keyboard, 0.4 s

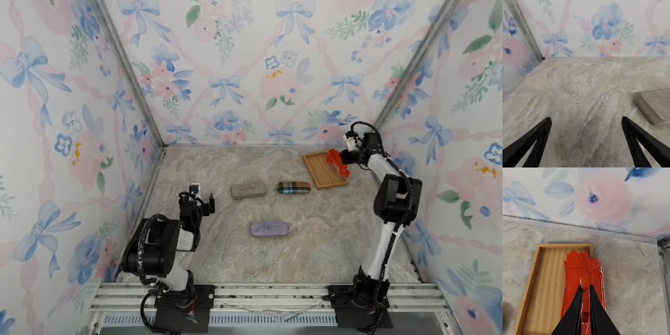R 462 776 717, -19 69 70, 97 4 22, 9. L -211 803 493, -3 31 95, 100 2 2, 93. Camera 875, 1 77 63, 100 -2 0

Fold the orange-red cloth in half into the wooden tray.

R> a40 f17 s8 x8
